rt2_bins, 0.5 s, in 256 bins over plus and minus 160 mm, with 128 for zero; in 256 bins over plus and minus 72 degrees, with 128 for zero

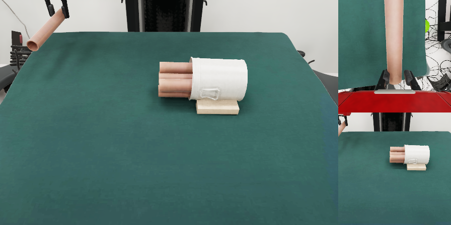R 352 -276 93, -1 0 -100, -11 -99 0, 26. Camera 1063 0 404, -73 3 -68, 0 100 3

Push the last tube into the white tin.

0 162 141 127 129 128 158 169
